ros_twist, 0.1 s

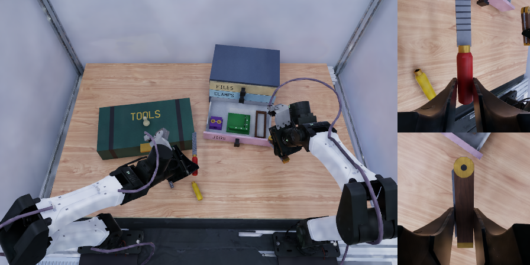R 290 -245 97, 42 21 -88, 42 -91 -2, 23. L 209 52 131, 63 -53 -57, 3 -71 71, 19. Camera -176 13 974, 52 2 -85, 1 -100 -1

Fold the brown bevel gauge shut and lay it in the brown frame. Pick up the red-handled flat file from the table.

right_twist: {linear: {x: 0.213, y: 0.064, z: 0.067}, angular: {x: -0.02, y: -0.01, z: -0.76}}
right_gripper: {position: 0.000}
left_twist: {linear: {x: 0.004, y: -0.002, z: -0.001}, angular: {x: 0.02, y: -0.04, z: 0.04}}
left_gripper: {position: 0.000}
